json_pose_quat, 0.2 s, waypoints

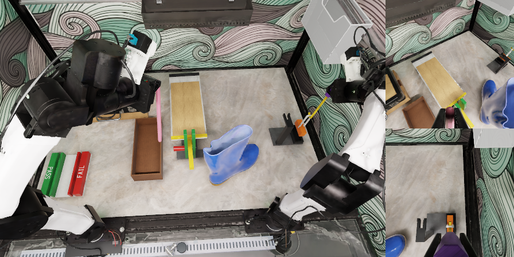R 326 -479 311, 68 1 -73, 1 -100 -1, 20. L 254 50 450, 68 -50 -53, -58 -81 3, 10. Camera -124 -23 853, 52 -2 -85, -5 -100 -1
{"right": {"position": [0.326, -0.479, 0.311], "rotation": [0.008, -0.930, 0.000, -0.368], "gripper": 0.020}, "left": {"position": [0.254, 0.050, 0.450], "rotation": [0.159, 0.834, -0.260, 0.460], "gripper": 0.010}}

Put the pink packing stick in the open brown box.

{"right": {"rotation": [0.007, -0.930, -0.001, -0.369], "gripper": 0.000}, "left": {"position": [0.279, 0.054, 0.407], "rotation": [0.135, 0.884, -0.213, 0.394], "gripper": 0.000}}
